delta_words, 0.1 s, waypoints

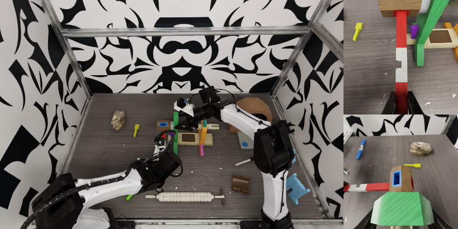R 23 710 538, -86 50 3, 3 0 100, 64. L -46 775 384, 4 68 73, 100 1 -6, 15. Camera 882, 0 78 63, 100 0 0

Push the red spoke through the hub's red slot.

R right 1 up 1 away 4 cw 1 close 14 L right 1 up 4 tipnear 1 ccw 1 close 15
